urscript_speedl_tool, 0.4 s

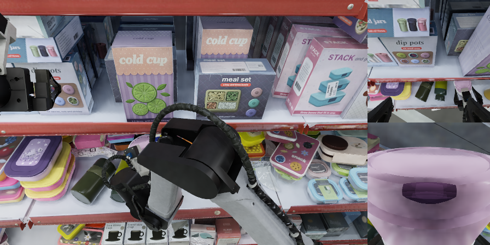R -93 580 431, -1 30 95, 91 -39 13, 81. L -278 243 347, -1 55 83, 100 0 2, 93. Camera 757, 1 68 73, 100 -1 0

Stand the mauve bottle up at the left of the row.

speedl(in_tool([-0.005, 0.021, -0.013, -0.16, 0.18, 0.62]), a=5) # right
rq_move(88) # right
speedl(in_tool([0.000, 0.000, 0.000, 0.00, 0.00, 0.00]), a=5) # left
rq_move(0) # left
